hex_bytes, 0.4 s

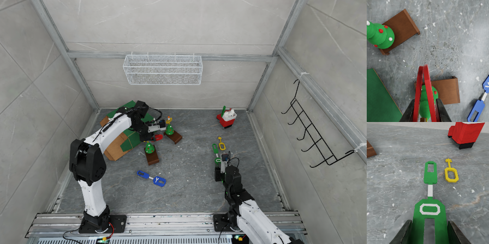R 216 806 386, -8 47 88, 99 -2 10, 43. L -148 731 502, 40 91 10, 24 0 -97, 25. Camera 876, 2 76 65, 100 -2 0

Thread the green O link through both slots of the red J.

8325BA7308888167C9FFF800800800800800800DCF
